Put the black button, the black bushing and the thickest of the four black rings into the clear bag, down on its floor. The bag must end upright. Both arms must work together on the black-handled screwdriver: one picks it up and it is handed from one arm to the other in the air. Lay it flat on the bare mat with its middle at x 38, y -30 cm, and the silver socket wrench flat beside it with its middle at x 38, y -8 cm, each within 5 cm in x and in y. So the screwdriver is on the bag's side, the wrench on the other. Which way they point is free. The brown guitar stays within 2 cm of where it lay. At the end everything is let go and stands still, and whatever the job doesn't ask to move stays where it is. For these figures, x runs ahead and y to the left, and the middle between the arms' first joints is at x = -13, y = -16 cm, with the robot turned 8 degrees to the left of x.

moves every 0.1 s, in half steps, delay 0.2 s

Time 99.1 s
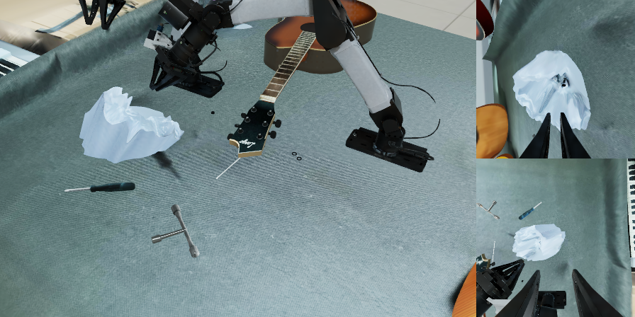C541 R420608487478589460415502553048 L450647478433573483551562560016

hold
hold
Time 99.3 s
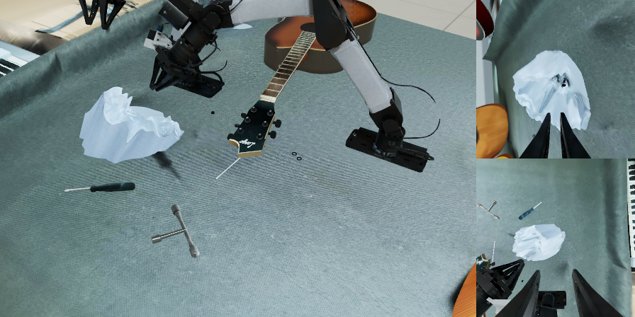C541 R420608487478589460415502553048 L450647478433573483551562560016

done
